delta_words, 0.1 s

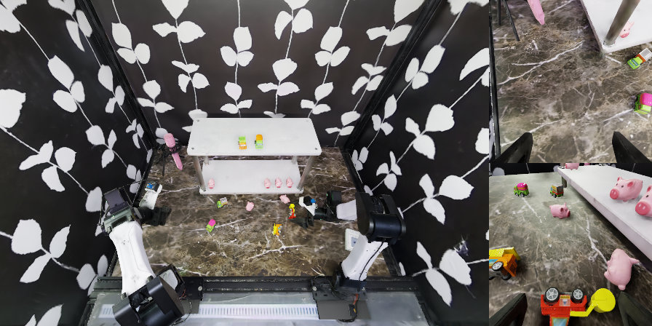R 241 874 416, -90 36 25, 28 2 96, 89. L -319 729 355, 15 77 61, 97 0 -24, 77. Camera 906, 1 78 63, 100 -1 0

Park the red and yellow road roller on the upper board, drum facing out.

R down 13 away 5 cw 1 tipright 1 open 1 L up 2 tipaway 0 open 1
